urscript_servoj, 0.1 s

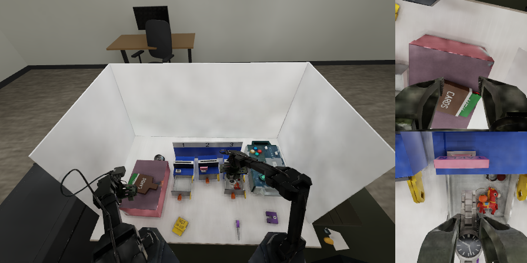R joints 23 21 15 -1 54 28, 364 -122 108, 0 -1 -100, -5 -100 1, 18. L joints 36 -27 47 -4 65 26, 180 406 227, 9 1 -100, -18 98 -1, 50. Camera -123 36 1010, 69 4 -72, 3 -100 -3
servoj([0.4084, 0.3578, 0.2661, -0.0194, 0.9426, 0.4863]) # right
rq_move(187) # right
servoj([0.6271, -0.4670, 0.8278, -0.0726, 1.1408, 0.4567]) # left
rq_move(65) # left

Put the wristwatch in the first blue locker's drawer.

servoj([0.4129, 0.3589, 0.2633, -0.0179, 0.9446, 0.4869]) # right
rq_move(240) # right
